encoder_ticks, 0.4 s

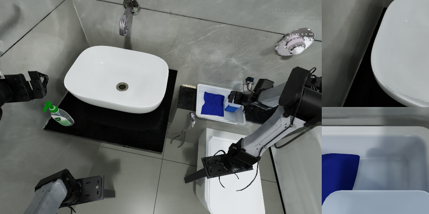R joints -38 105 40 12 -12 -14, 331 -526 -7, 59 -21 -78, -35 -94 -1, 94. L joints 18 51 65 -48 17 11, 275 346 312, 84 -3 -54, -4 -100 0, 95. Camera -61 52 651, 50 -16 -85, -17 -98 9
1613,3238,2507,2182,1917,1888,94,2252,2627,2784,1503,2240,2168,95

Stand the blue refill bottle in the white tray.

1608,3198,2495,2150,1919,1880,94,2252,2627,2784,1503,2240,2168,95
